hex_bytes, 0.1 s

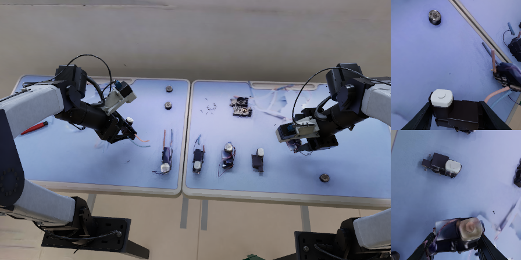R 240 662 323, -41 91 5, -22 -15 96, 52. L -216 662 368, 57 81 14, 60 -30 -74, 57. Camera 727, -4 88 48, 100 4 0

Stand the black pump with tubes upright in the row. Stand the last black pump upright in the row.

7EF7B38147D98A68778477D184D8217BE88C89E714
